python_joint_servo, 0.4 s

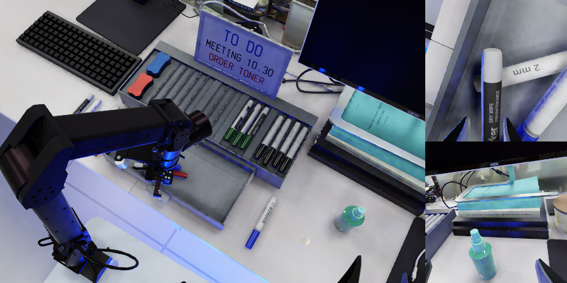R joints 12 1 1 -2 1 10, 241 -256 164, 98 19 -8, 18 -97 -17, 88. L joints -22 95 61 -62 -13 -134, 248 241 38, -9 23 -97, 93 35 0, 28. Camera 25 -26 867, 38 21 -90, 48 -88 0
right.servo_j([0.206, 0.011, 0.019, -0.033, 0.026, 0.171])
right.gripper.move(0.088)
left.servo_j([-0.387, 1.666, 1.058, -1.074, -0.221, -2.343])
left.gripper.move(0.028)

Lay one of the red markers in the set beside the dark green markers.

left.servo_j([-0.381, 1.690, 1.034, -1.025, -0.231, -2.329])
left.gripper.move(0.003)
